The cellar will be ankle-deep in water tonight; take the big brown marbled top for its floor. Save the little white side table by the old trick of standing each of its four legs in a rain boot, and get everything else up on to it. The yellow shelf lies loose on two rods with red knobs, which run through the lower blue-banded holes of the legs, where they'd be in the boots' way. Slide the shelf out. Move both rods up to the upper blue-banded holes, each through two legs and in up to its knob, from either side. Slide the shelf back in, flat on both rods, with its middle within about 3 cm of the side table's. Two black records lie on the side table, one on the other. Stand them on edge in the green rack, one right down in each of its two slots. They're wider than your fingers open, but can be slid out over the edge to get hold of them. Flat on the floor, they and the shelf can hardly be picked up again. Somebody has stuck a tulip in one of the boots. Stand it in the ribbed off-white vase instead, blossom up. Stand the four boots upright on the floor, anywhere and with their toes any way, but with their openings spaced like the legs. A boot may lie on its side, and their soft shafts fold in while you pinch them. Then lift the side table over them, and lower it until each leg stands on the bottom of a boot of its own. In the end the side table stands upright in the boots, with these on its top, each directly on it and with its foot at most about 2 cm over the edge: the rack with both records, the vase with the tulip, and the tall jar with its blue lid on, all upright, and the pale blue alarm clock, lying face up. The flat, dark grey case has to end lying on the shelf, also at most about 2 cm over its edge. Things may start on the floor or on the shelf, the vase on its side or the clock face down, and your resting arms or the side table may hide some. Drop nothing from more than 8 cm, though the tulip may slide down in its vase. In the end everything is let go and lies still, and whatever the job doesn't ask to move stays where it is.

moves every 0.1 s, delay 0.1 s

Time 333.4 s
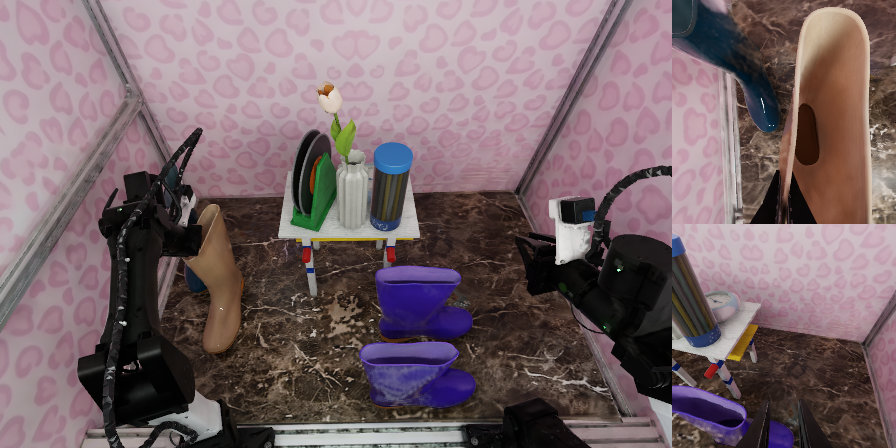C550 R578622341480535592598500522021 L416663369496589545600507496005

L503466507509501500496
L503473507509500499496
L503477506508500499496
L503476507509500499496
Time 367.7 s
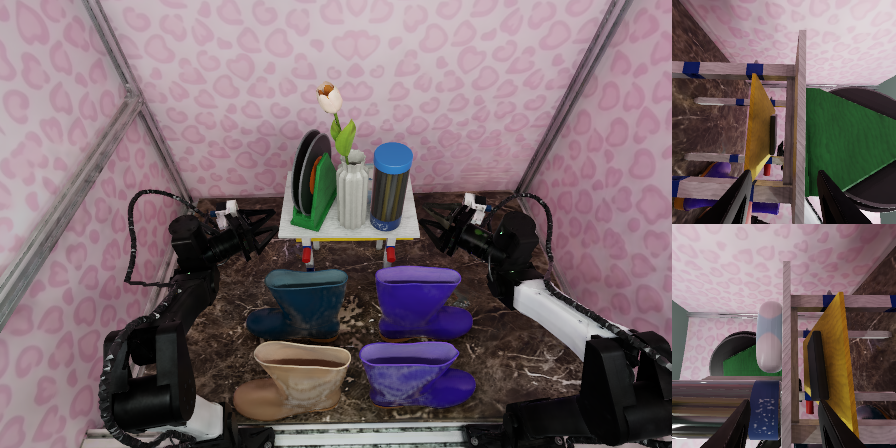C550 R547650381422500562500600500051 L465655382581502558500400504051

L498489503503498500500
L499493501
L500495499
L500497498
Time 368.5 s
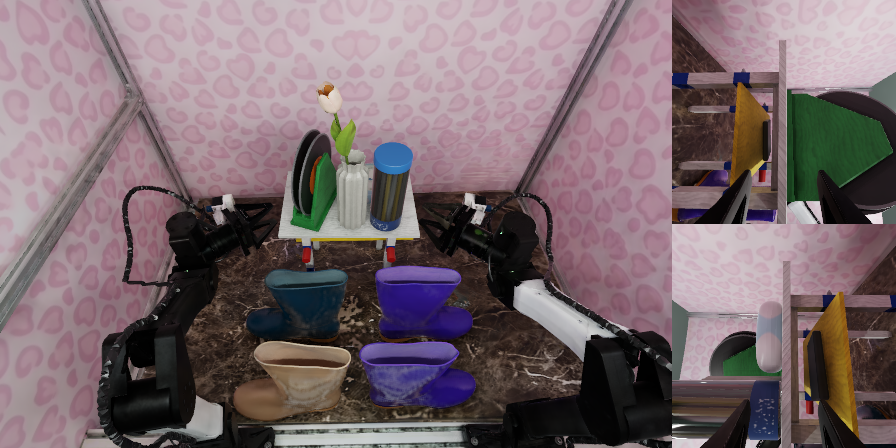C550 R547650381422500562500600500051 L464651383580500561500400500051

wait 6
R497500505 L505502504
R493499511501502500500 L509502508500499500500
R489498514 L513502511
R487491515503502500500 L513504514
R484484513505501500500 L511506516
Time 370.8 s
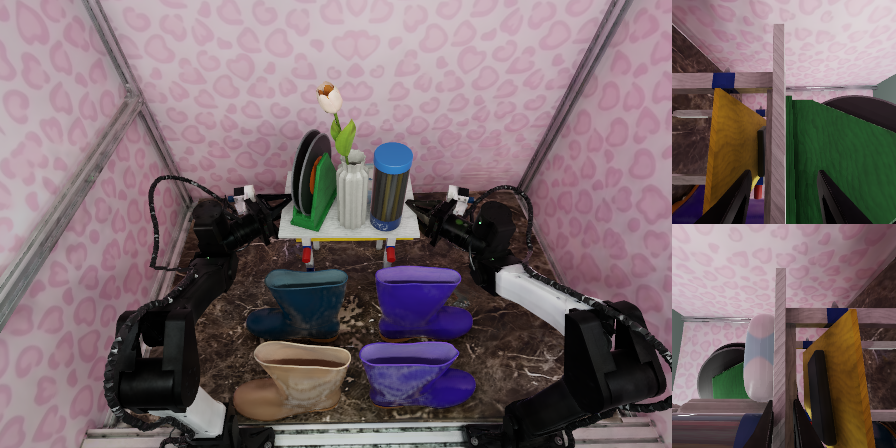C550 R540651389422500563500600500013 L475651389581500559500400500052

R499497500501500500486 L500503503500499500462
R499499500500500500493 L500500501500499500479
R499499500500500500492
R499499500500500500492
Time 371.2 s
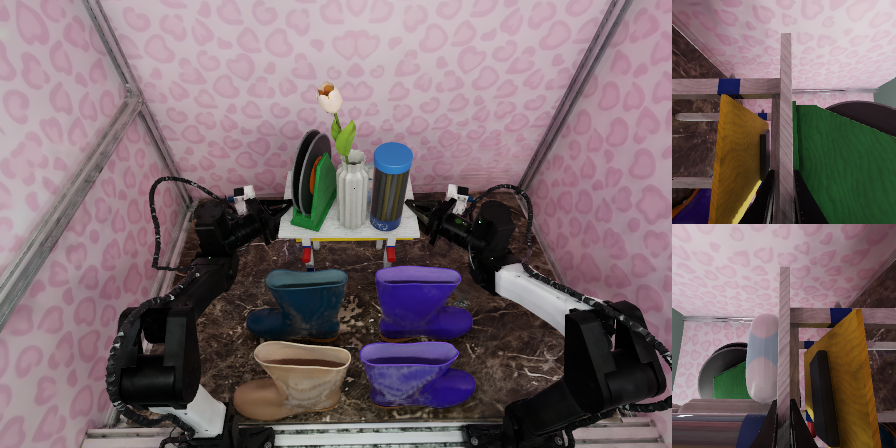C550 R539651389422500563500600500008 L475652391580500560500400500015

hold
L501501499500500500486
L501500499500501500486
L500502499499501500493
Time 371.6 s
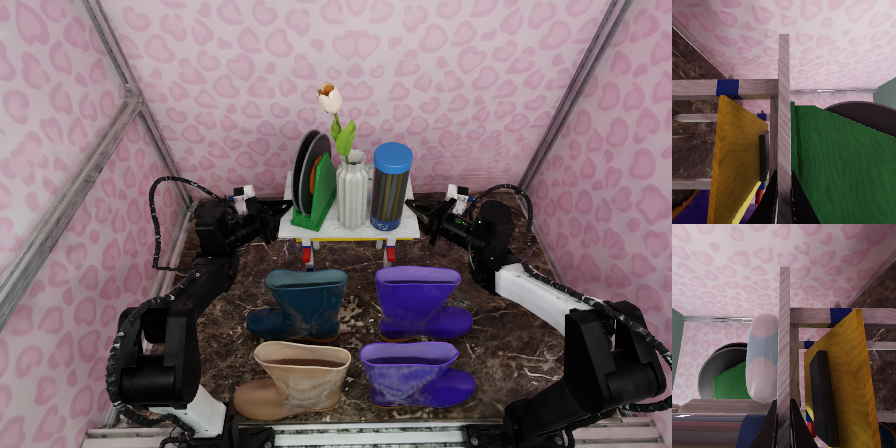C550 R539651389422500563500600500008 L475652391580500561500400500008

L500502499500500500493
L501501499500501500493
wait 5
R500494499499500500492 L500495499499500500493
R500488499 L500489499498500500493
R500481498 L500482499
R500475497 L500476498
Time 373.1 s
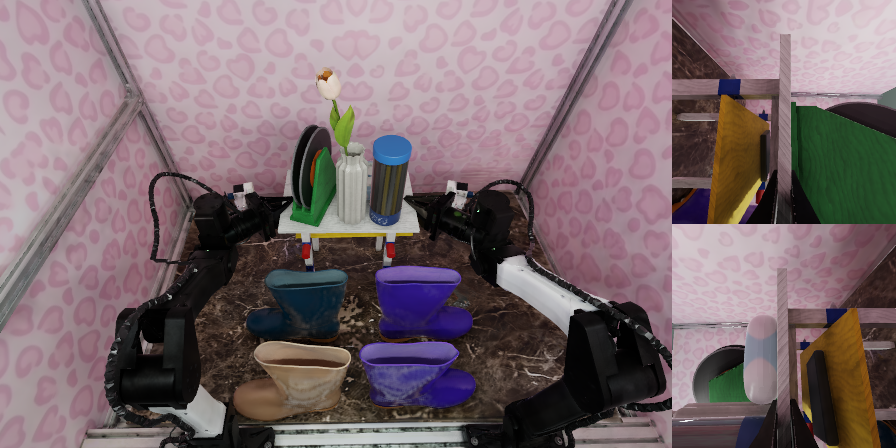C550 R539650392423507563503600492008 L474651393579505561501400506008

R501443489509499504492 L501444491507501499493
R501435488512498504492 L501438489510501499493
R501437488515498504492 L501439489512500499493
R501439487517498505492 L501441488515500499493
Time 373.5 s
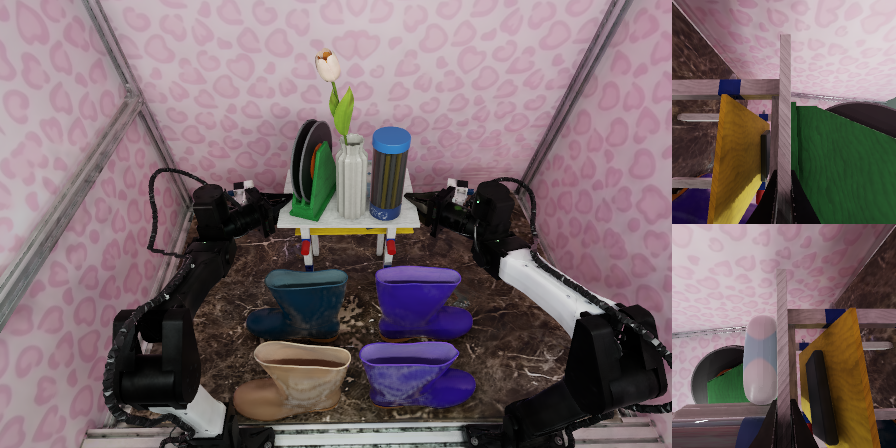C550 R539648392424513563504599484009 L474650393579509560501401514008

R501440487519498505492 L501441487517500499493
R501440487519498505492 L501441487517500499493
R501440487519498505492 L501441487517500499493
R501440487519498505492 L501442487517500499493
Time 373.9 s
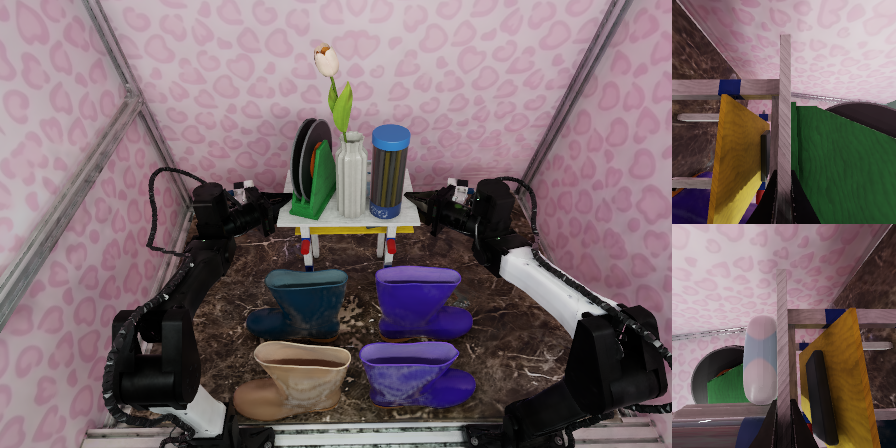C550 R539648392424514563504598483009 L474649393579510560501401516008

R501442488520498505492 L501443489518500499493
R501443491521498505492 L501444491519500499493
R501446494522498504492 L500447493520500500493
R500453496521498504492 L500455495518500500493
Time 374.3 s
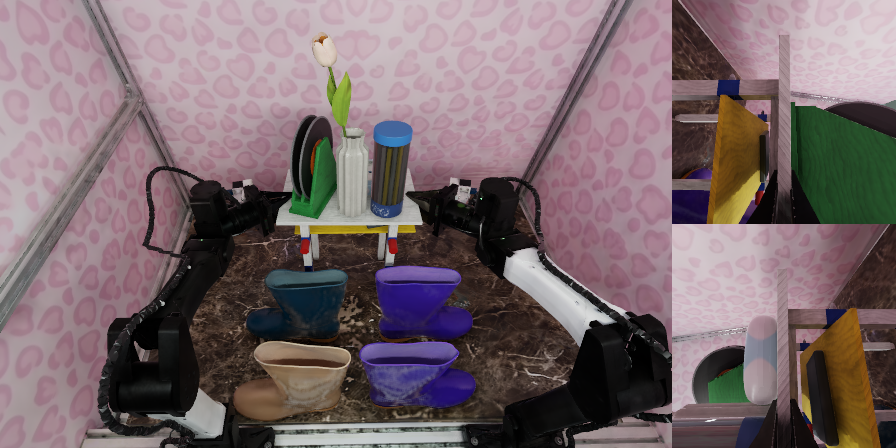C550 R539644390424513564503598483008 L475645392579509560500401515008

R499465497517498503492 L499467497515501500493
R499477499513498502492 L499480499511501500493
R499488501509498501492 L499491501508501500493
R499492501507499501492 L500495501505501500493
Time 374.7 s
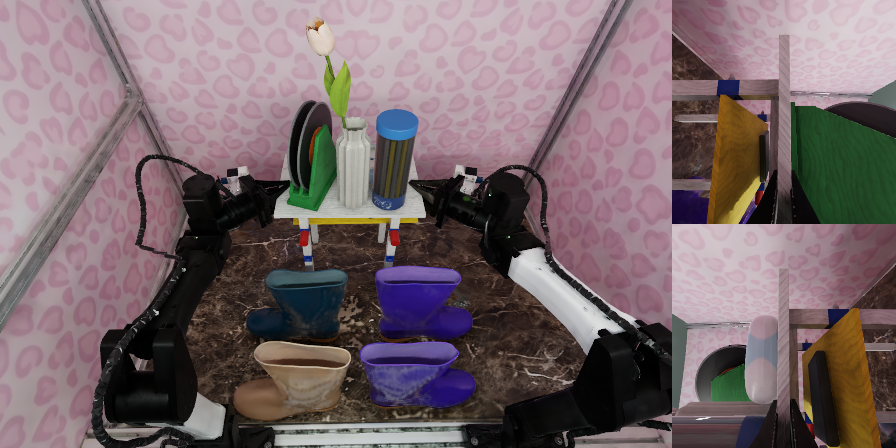C550 R540635389423505564501600494008 L475636390579503561500400505008

R499494501506499501492 L501497501504501500493
R499496501504499501492 L501499501503501500493
R499499501503499501492
L500503501
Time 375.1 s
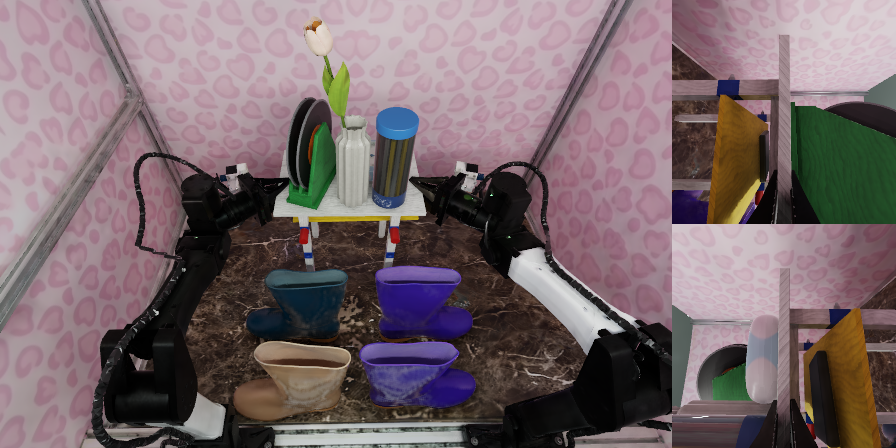C550 R539633389423501564501600498008 L475634390579501561500400502008

R499502501 L500504501
R499503501 L501505501
R499503501 L501505501
R499503501 L501505501
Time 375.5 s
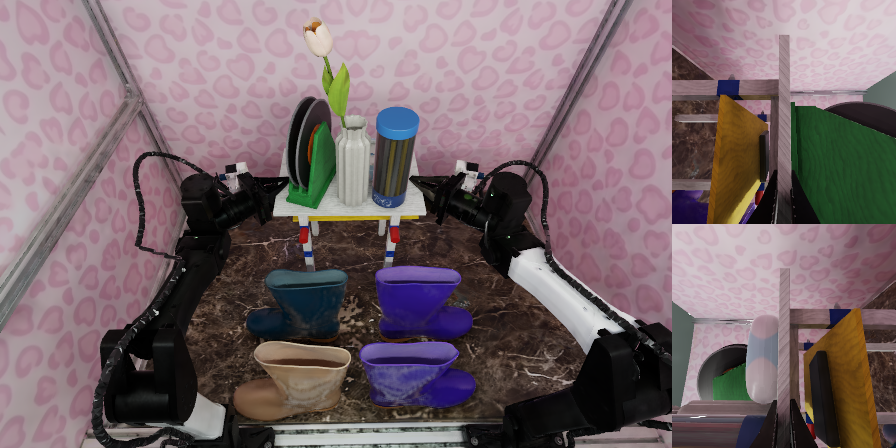C550 R539632389423501564501600500008 L475634390579500561500400500008

R500503501 L501505501
R500503501 L501505501
R500503500 L501505501
L500505500
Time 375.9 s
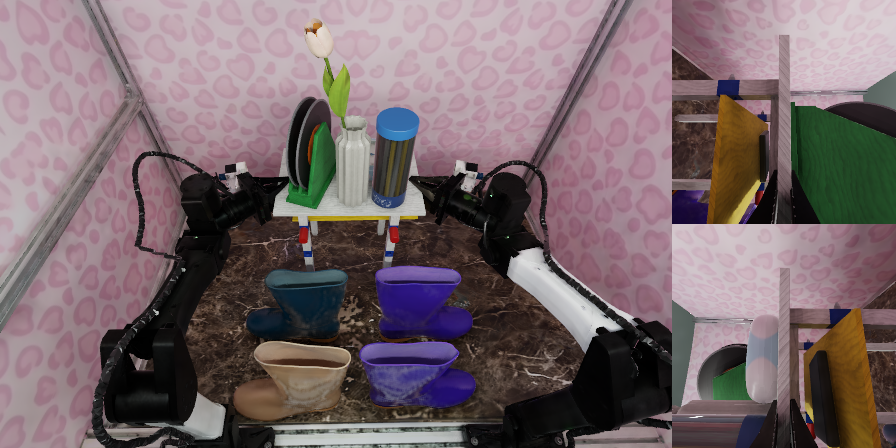C550 R539633389423500564500600500008 L475634391579500561500400500008

L500503500
L500502499
hold
hold
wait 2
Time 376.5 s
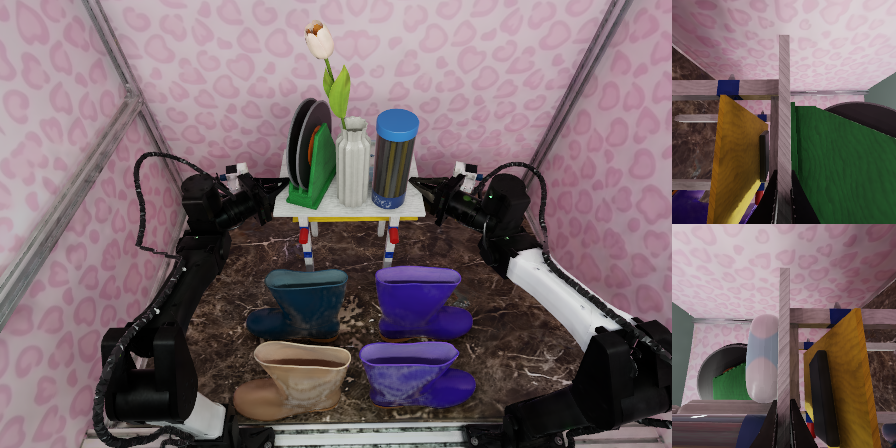C550 R539634389423500564500600499008 L475635391579501561500400501008

R500498500
R500497500
R500497500
R501489498499499499492 L502491498498500500493
R502482496497498499492 L503483496496499500493
R503469495497497499492 L503471494496498500493
R504456493499497499492 L504456491498497500493
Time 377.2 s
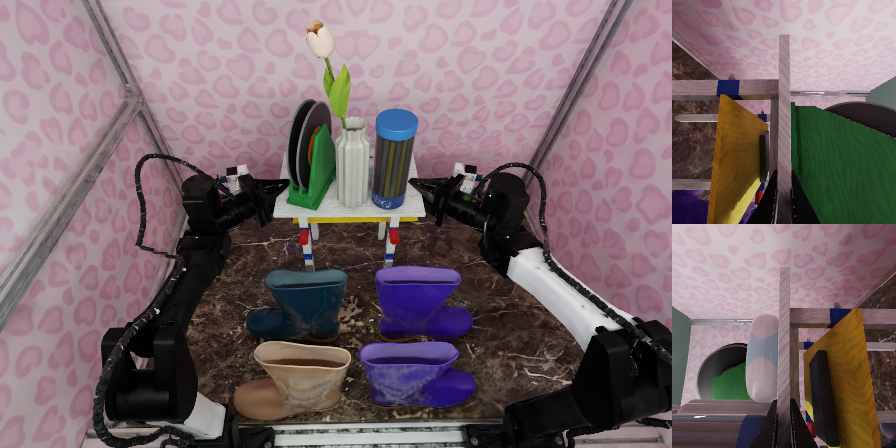C550 R539634389423503563501600495008 L475636391579503561500400505008

R505445491502496500492 L505444488502496501493
R505440489504496500492 L505439485503496501493
R504441488504497500492 L504440484503496501493
R504444489502497500492 L503443484502496501493
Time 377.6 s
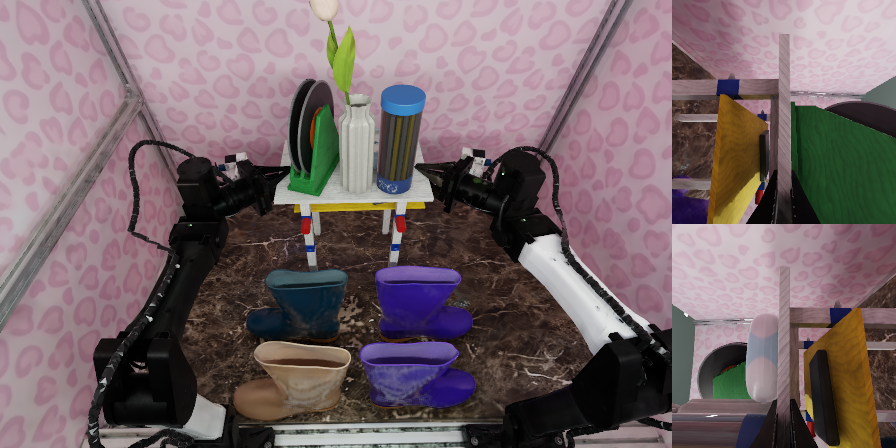C550 R541622389422504562501600495008 L477624390579503562499400506008

R503449490 L503448485500496501493
R503453491 L502452486499496501493
R502455490 L502454486498497502493
R502457490 L502455488498498501493
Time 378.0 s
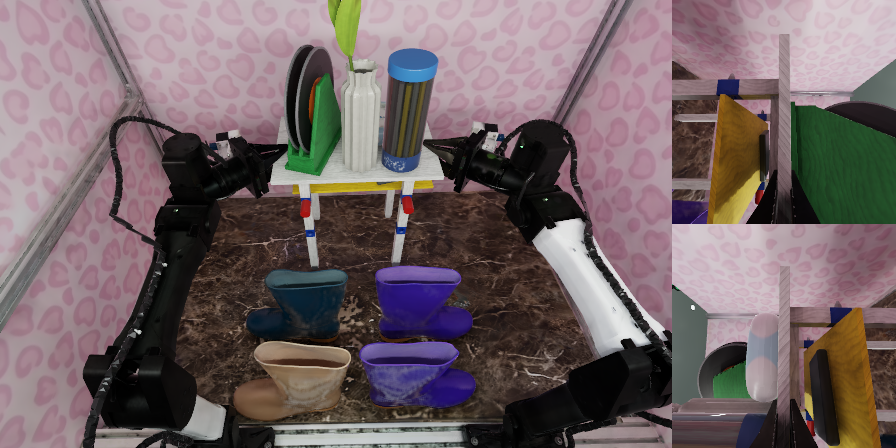C550 R542606387420502560501600498008 L477608387578501563499400503008

R502459491497500500492 L502457490497499501493
R502463492496501499492 L502462493496499501493
R502467493494502499492 L502467494494499501493
R502469493493502499492 L502469494494499501493
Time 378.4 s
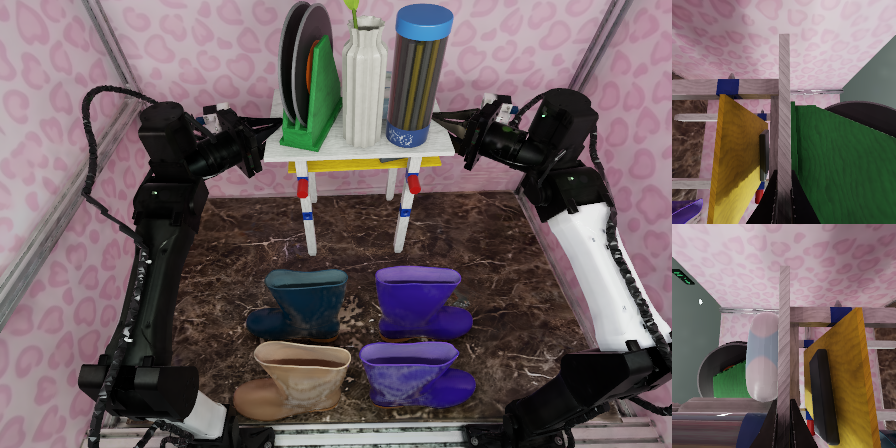C550 R542590385419500559500600501008 L477591384577499564500400499008

R502472487495502499492 L502473488495499501493
R502475481496503500492 L502476482496499500493
R503485473497503500492 L502486474496498500493
R504490469497503500492 L503492471497498500493
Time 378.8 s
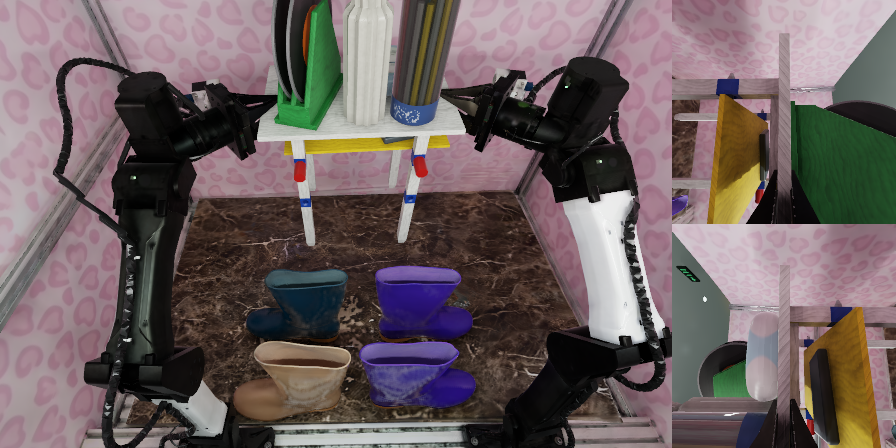C550 R542578381419499558500600503008 L478579380577498563500400498008

R504498466497503500492 L503500467496498500493
R504499460497503500492 L503501460497498500493
R504499455498503500492 L503500456
R504497455500503500492 L503498456
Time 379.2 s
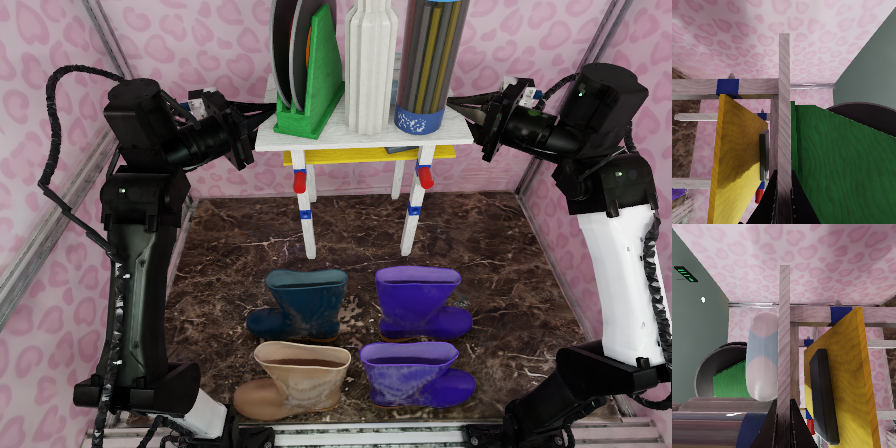C550 R543578372419501558500600499008 L478579371577500563500400501008

R504497457500504500492 L503498458500498501493
R504500460499504500492 L503501462
R504503464498504500492 L503504465498498501493
R504506467497504500492 L502508468496497500493
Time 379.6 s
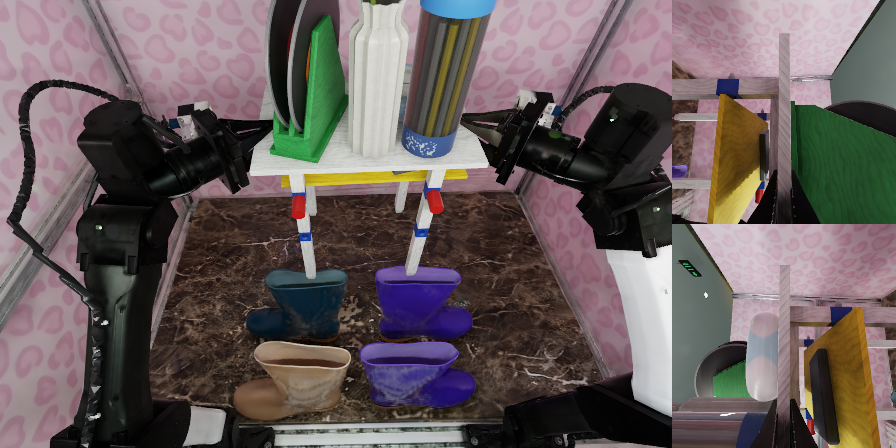C550 R544576358419499558500600502008 L479577357577499563500400498008

R504508469496504500492 L502510470495497500493
R504509471495504500492 L502510471495497500493
R504509472495505499492 L502510472495497501493
R504509473495505499492 L502511474495496501493
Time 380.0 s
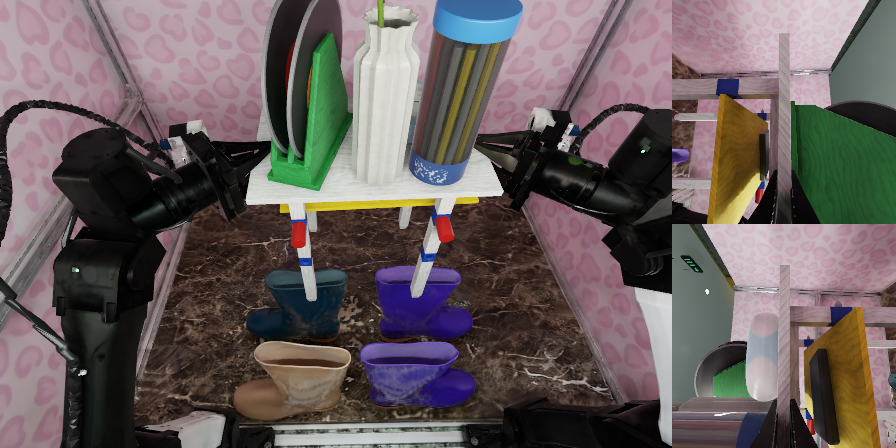C550 R545576346419499558500600503008 L480577345577498563500400498008

R505511475495506499492 L501511475495496501493
R505513478495506499492 L500513478494495501493
R505513481494507499492 L500514481494495501493
R506513482494507499492 L500514483494494501493
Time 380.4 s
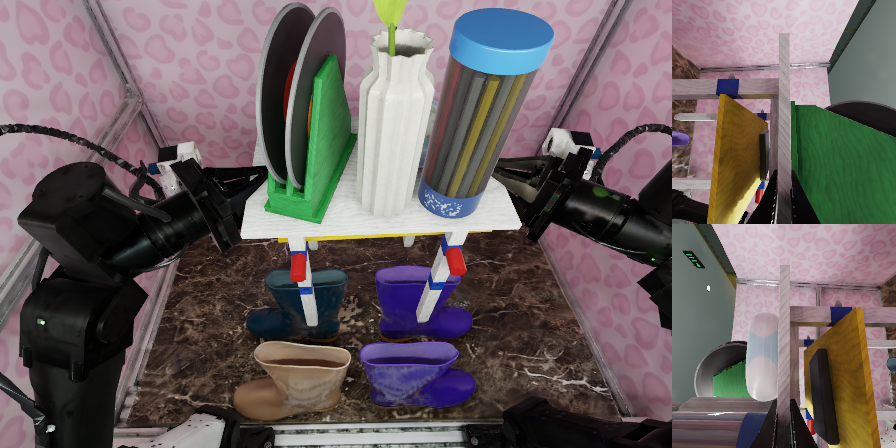C550 R545576333419498558500600503008 L481577332577498563500400497008

R503511482495505500492 L502511483495497501493
R501508483496503500492 L505509484496499501493
R500507494497503500492 L504508495497499501493
R499506502497503500492 L503506503497498501493
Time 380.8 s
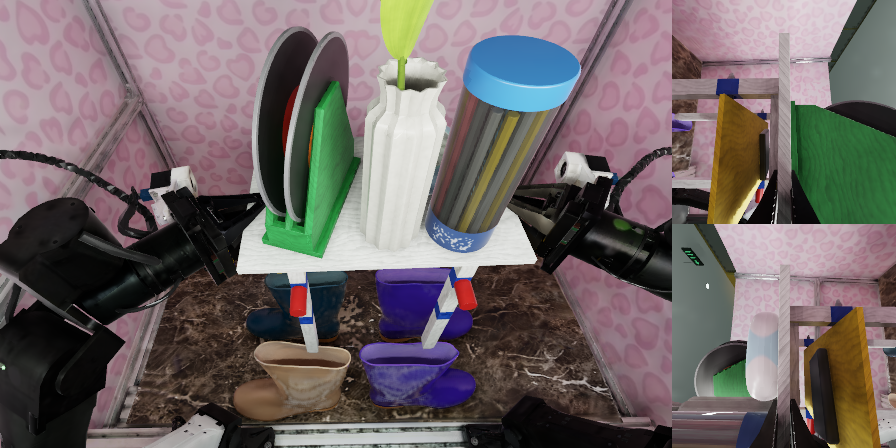C550 R546577323418499558500600502008 L481578322578499563500400498008

R498505509497504500492 L503506510497498501493
R498505510497504500492 L504505512497498501493
R498504511497504500492 L504505512497498501493
R498504511497504500492 L504505512497498501493
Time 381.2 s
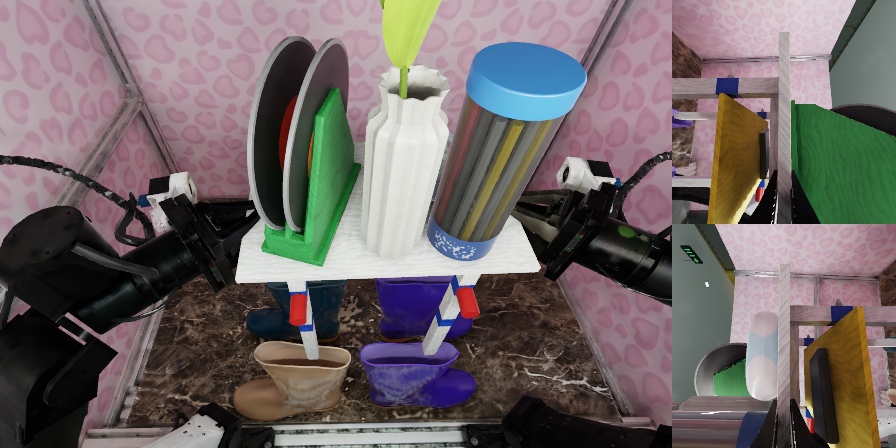C550 R546577322418499557500600502008 L481578320578499562500400498008

R498504511498504500492 L503504512498498501493
R498503511498504500492 L502503509
R499502510499504500492 L500501507
R500500507500503500492 L500500507
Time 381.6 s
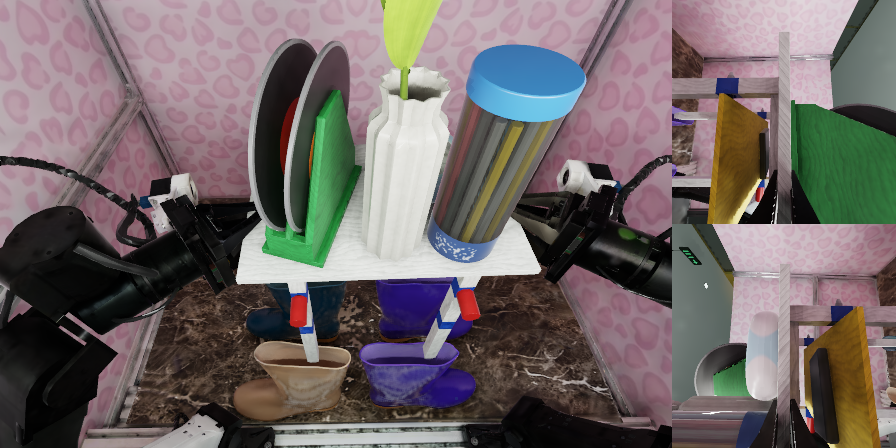C550 R546577321418500557500600501008 L482578320578500562500400500008

R500499508500503500492 L500500507
R500499508500503500492 L500500507
R500499507 L500500507
R500499507 L500500507
R500499507 L500500506
R500499506 L500500506
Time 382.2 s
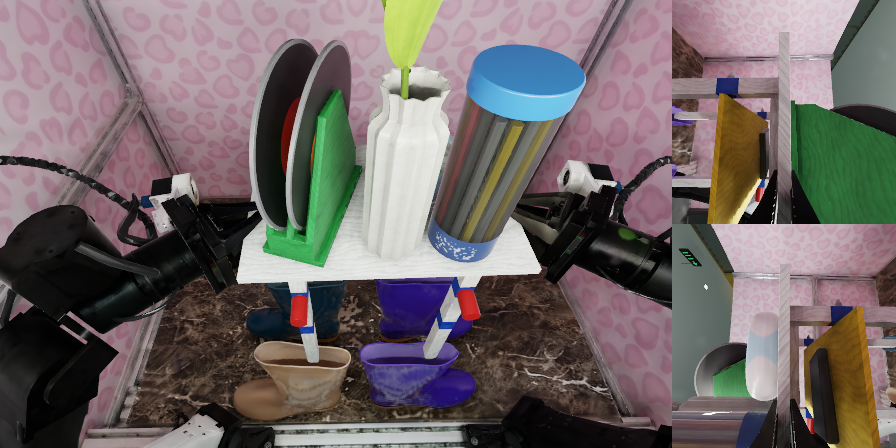C550 R546578321418500558500600500008 L482579321578500562500400500008

R499499506 L500500505
R499498506 L500499505
R499498505 L500499504
R499498505 L500499504
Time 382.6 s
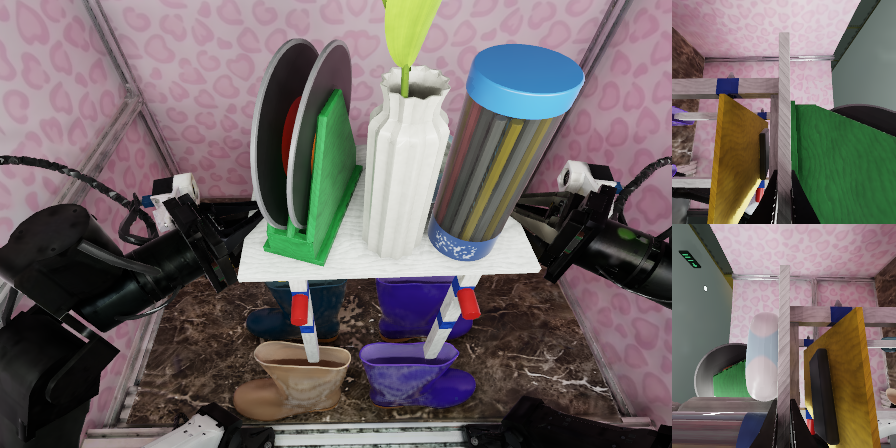C550 R547578322419500559500600500008 L482579321578500562500400500008

R499498504 L500499503
R499498503 L500499503
R499497503 L500498502
R499497502 L500498502
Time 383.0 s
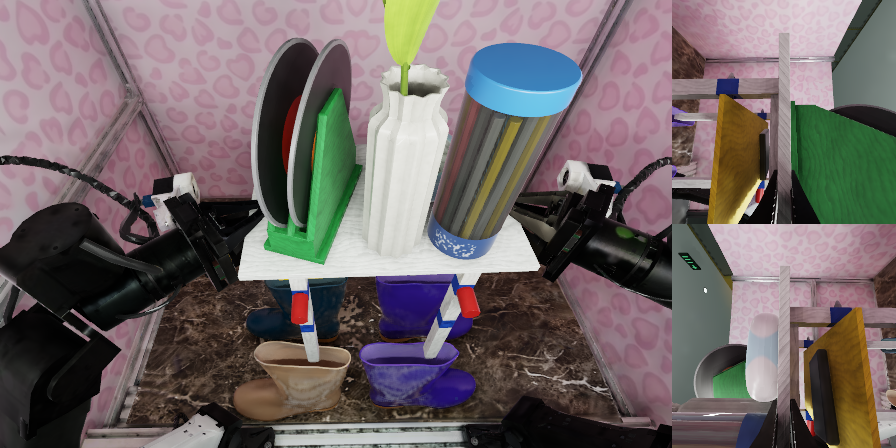C550 R547578322419501559500600499008 L482579321578501563500400501008

R499497502 L500498501
R499497501 L500498501
R499497501 L500498501
R499497500 L500498500
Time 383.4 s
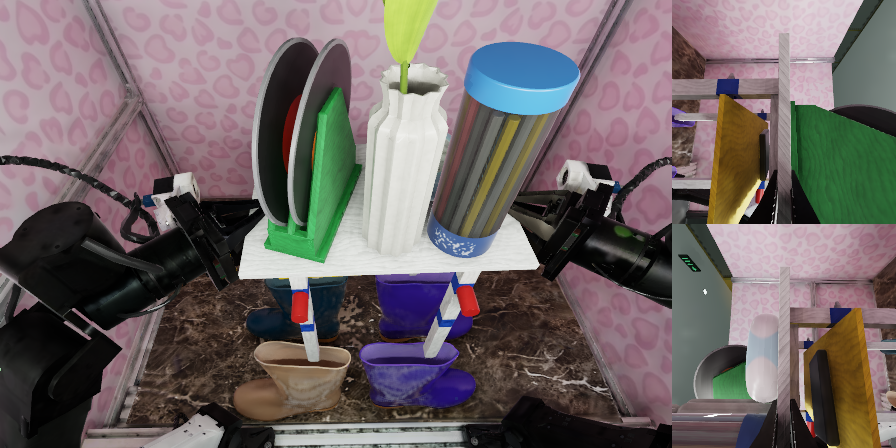C550 R547578323420501560500600499008 L482579322577501563500400501008

R499496500 L500498500
R500497500 L500497500
R500496499 L500497500
R499496499 L500497500
R499496498 L500497500
R499498500 L500499500
R499499501503499501492 L501500501503501499493
R499502502 L500503503
R498505503502499501492 L499506504502501500493
R499502501 L500502502
